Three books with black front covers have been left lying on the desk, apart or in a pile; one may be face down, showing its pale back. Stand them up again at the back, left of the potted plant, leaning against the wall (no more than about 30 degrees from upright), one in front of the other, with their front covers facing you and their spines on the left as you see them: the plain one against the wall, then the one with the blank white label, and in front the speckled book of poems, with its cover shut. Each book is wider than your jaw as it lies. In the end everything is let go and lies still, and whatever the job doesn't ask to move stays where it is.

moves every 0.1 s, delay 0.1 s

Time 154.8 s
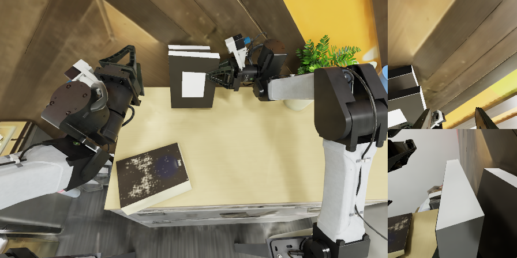C558 R514601364400501495496519598020 L472570342519486597499401486049

R502512508 L496512508495500510500
R502521510494500500490 L495516511494501514500
R501522507491500499490 L493520511493502517500
R502514504495500500490 L495519510494503517500
R502506503 L497516508495504516500
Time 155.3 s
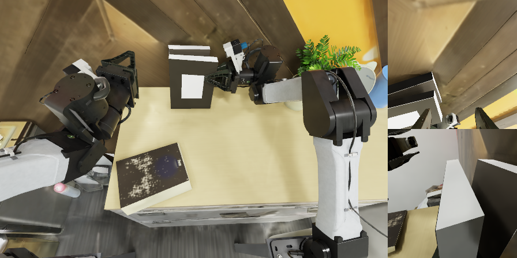C558 R514607366400499495495517598020 L468578346519500598514401497049

R501502502 L501508504498503511500
R501504501497500500490 L501507502498503509500
R502505501 L500507502498503508500
R502506501 L498508503497503507500
R502507501 L498507503498503507500
